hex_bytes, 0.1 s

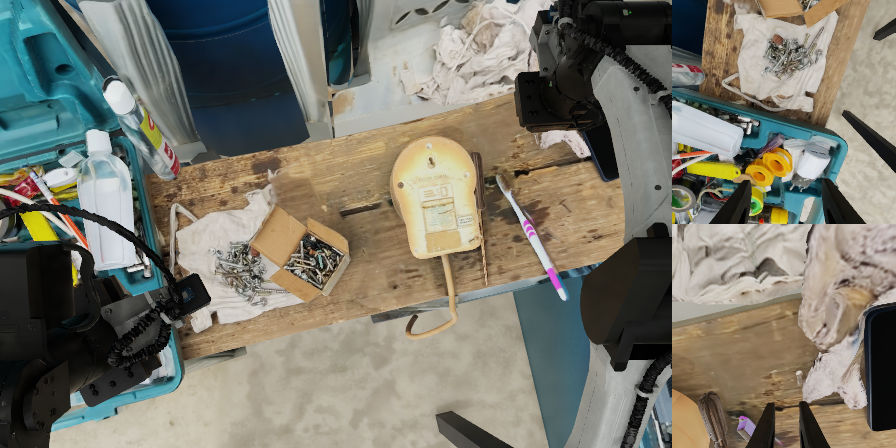R 268 765 288, 0 100 3, 100 0 6, 18. L -209 643 20, 11 96 25, 46 17 -87, 50. Camera 818, 0 98 19, 100 0 0

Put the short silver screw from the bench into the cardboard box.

80480082380180F804CFF800800800800800800774
